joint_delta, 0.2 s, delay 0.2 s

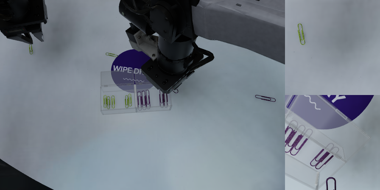R joints 44 114 94 -71 1 3, 269 -50 79, -2 -3 -100, 65 -76 1, 9. L joints -11 115 99 -73 1 -21, 383 240 95, 1 0 -100, 18 -98 0, 22. Camera 55 18 567, 36 -2 -93, -4 -100 0

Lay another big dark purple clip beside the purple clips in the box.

R523516497528496532496 L559545548487497553499
